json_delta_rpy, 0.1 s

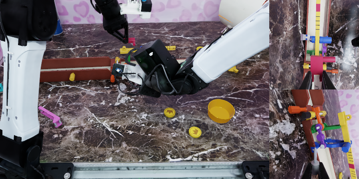R 296 26 75, 78 29 -56, 62 -26 74, 10. L 393 84 145, 2 -34 -94, -99 -10 1, 18. Camera -219 45 540, 70 1 -72, 0 -100 -2

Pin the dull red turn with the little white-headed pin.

{"right": {"rotation": {"roll": 0.2, "pitch": -0.1, "yaw": 0.1}, "grip": 0.04}, "left": {"grip": 0.13}}
